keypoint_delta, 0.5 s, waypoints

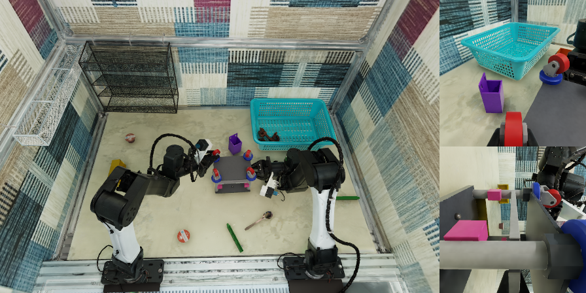R 119 900 513, -100 0 -6, 0 -100 1, 6. L -8 845 549, 82 21 53, 54 2 -84, 19. Camera 982, 1 82 57, 100 -1 0

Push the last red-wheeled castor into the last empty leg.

R500499500500495503500506503 L500503502490494516512494483
